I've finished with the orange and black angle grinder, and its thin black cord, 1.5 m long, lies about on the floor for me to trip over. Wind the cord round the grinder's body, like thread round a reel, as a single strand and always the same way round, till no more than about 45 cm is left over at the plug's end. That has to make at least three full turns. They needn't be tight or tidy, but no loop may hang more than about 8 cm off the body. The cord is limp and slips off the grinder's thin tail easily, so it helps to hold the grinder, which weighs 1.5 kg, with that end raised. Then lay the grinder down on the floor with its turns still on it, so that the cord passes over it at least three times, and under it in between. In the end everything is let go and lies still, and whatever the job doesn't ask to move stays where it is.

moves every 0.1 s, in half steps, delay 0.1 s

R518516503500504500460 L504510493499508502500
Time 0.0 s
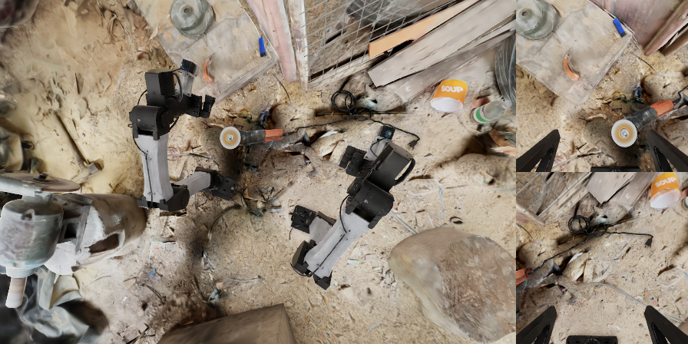C580 R545700267514588545594502466095 L419697317517586547593501464095

R533532508498508501460 L510520486498518501500
R552548514498512501477 L515532477497528503500
R563554521498514501500 L521532471497534503500
R564554523498514499500 L524528470499538502500
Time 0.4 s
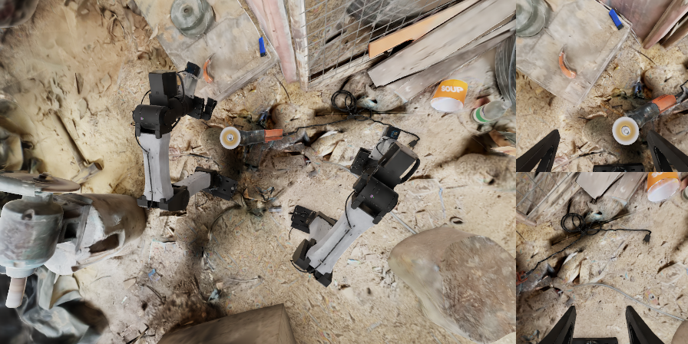C580 R550705267515590541592503461053 L420702316518588543591502458095

R568552524501512498500 L528526471501540502500
R570552525501514498500 L530530469499542502500
R570550523501514498500 L530530469499542502500
R570552525499514498500 L530530469500542500500
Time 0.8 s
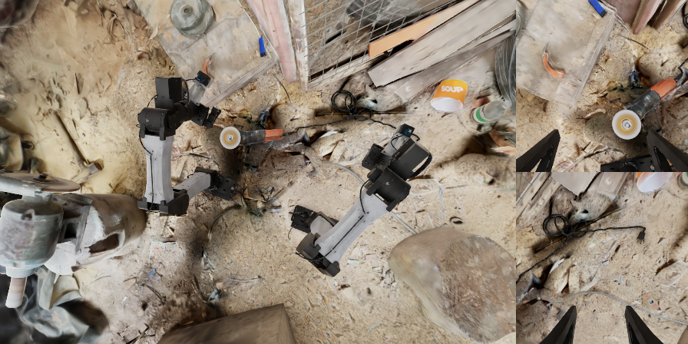C580 R560715270516591537588504453053 L423707312523590538582503443095

R570554523499514498500 L531530467500542500500
R569552521499516498500 L529528467500542500500
R570556519499518498500 L529530467498542499500
R571556519499518498500 L529530467498542499500
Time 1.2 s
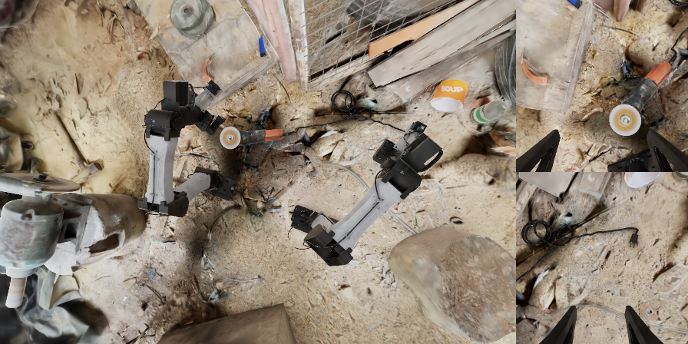C580 R570725272518592534585503447052 L426713308527591531570503429095

R570556519499518498500 L529532467498542501500
R571556519499518498500 L529532465498542501500
R571558519498518499500 L529532465498542499500
R570556519496518499500 L527530464498540499500
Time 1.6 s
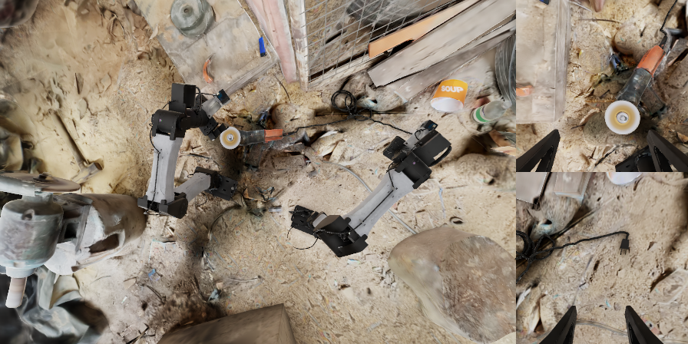C580 R580735275519593530580503440052 L429720304530593524556503417095

R571554519496518499500 L527530464496540499500
R573542522499518496500 L527528464496540499500
R571532521502518494500 L525526466496536499500
R557520517502514494500 L521520471497530497500
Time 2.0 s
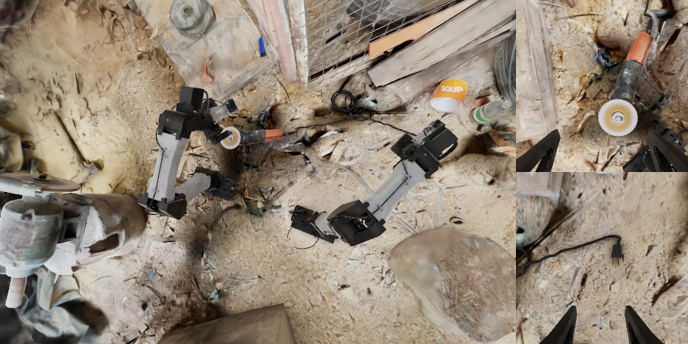C580 R588745277519595525575503434052 L431724300531593517542503409095

R550516515502512494500 L519522470497530497500
R544512513502510494500 L519524470495530496500
R540512512501510496500 L520524466494530498500
R537512509501508496500 L519520470494526498500
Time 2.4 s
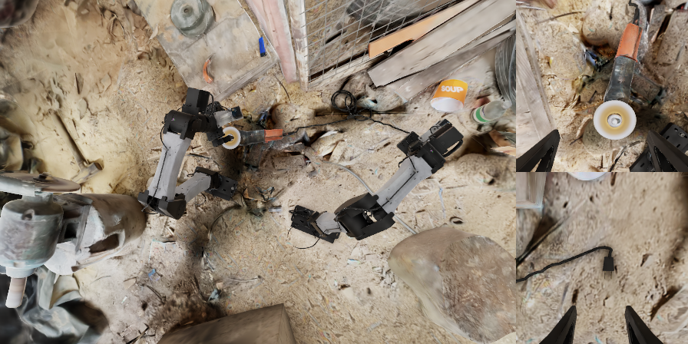C580 R595751278521595524571502430052 L434729297532594511528502404095

R531508509501508496500 L518514474495522496500
R521500506501506496500 L516514475495518496500
R517496505 L514514475492518498500
R515492505 L514516475492518498500
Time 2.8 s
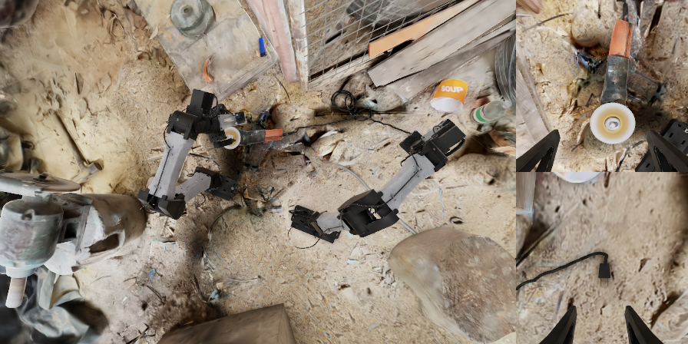C580 R597753279522595523570502428052 L435732296532594509519503402095

R513494504 L514516475492518498500
R513494504 L511516476492514498500
R513494504 L511510478492512498500
R511496503 L508506481492508498500
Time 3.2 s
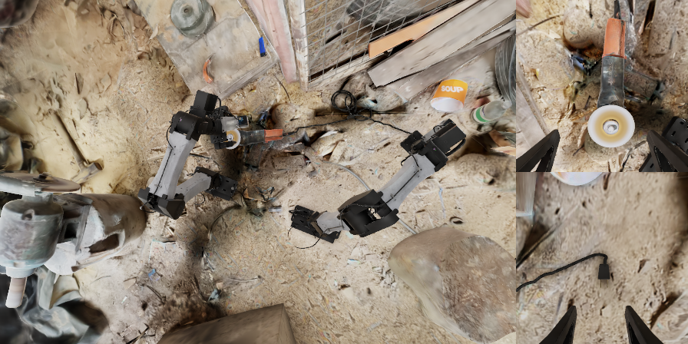C580 R598752279523595523569501428052 L436733294532595507512503401095

R506500500 L507504483493506496500
R502502499 L505504483491504495500
L505504483490504497500
L505504485492504498500
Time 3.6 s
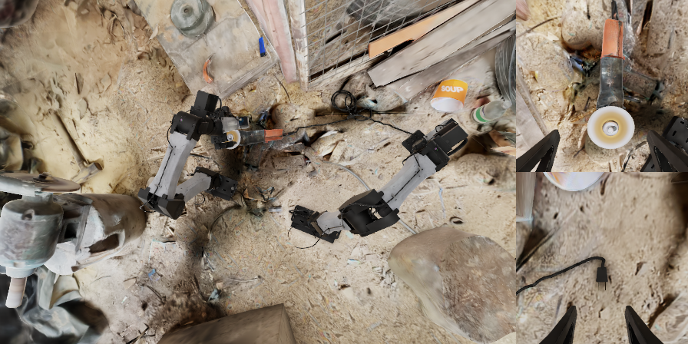C580 R599752280524594523569501427052 L437734294532594506510503401095

L502504486492502498500
L502502488
L500500492
hold
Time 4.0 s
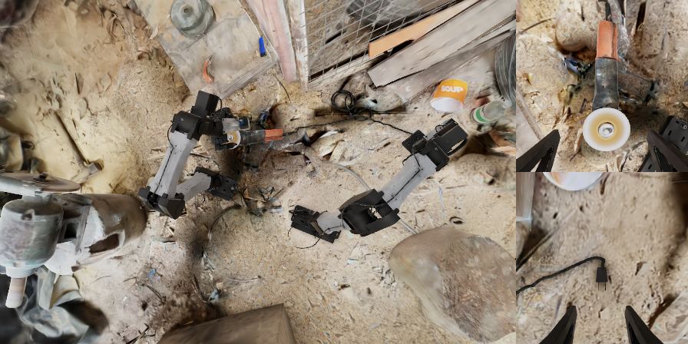C580 R599752280523594523569501427052 L438734293533594502509499400095

hold
hold
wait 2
R505524506 L510520503
R511548512499502502500 L522540502502502501500
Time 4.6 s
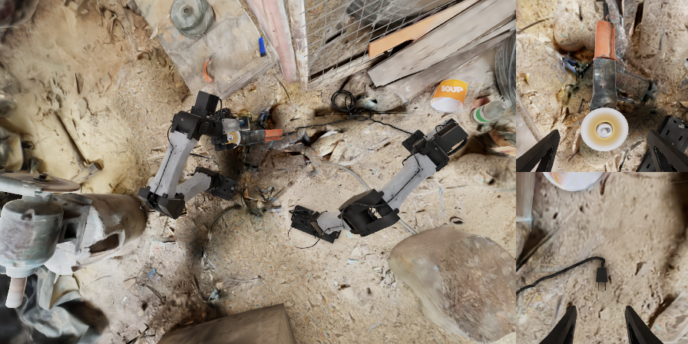C580 R599752280524594523569501427052 L438734292534594502509498400095

R512576514 L534560504502504501500
R511592512 L540564512
R506598508 L542566521506500500500
R503572505 L532546526509496498500
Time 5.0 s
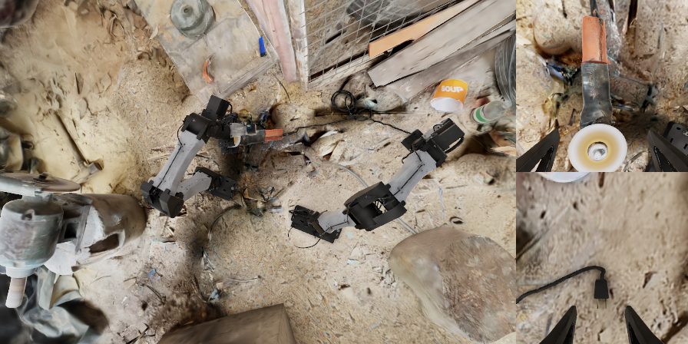C580 R601761281523595523568501427052 L441743289533594497504495400095

R501546504 L531550528511496499500
R501524504 L529552528511494499500
R499518502 L529558523508496500500
R494522498 L524550524508494500500
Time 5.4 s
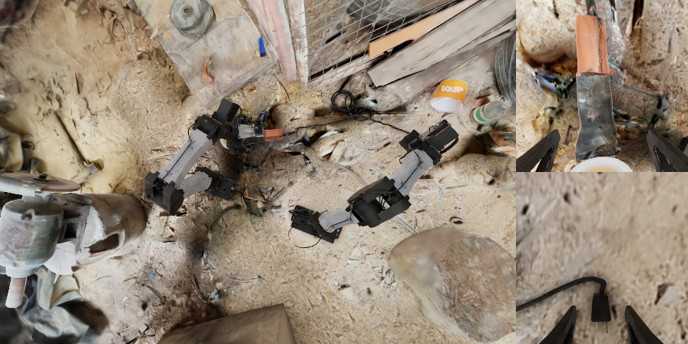C580 R602769282523595523568501426052 L446752289533594496502495400095

R491526495 L523538528511494499500
R487528494 L519532527511494499500
R488526492 L516528524511494499500
R488524492 L511524520510494501500
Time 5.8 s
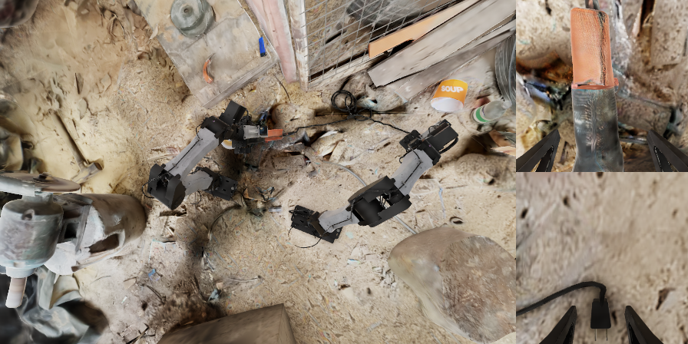C580 R603770283524594524568501426052 L450760290533594496502495400095

R488522492 L509520517508494500500
R488522492 L507516517508494500500
R486522492 L507518517506494502500
R488520492 L508518515506494502500
